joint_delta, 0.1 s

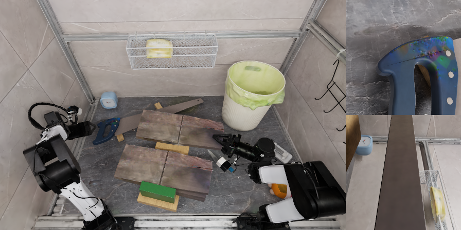R joints 7 83 16 74 -57 -87, 291 -129 212, 44 90 6, -6 -4 100, 19. L joints 35 105 70 -23 36 17, 420 470 120, 68 -25 -69, -2 -95 32, 53. Camera -134 34 876, 64 1 -77, 0 -100 -2

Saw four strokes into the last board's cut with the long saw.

R498518478492527490481 L499524501452505489499
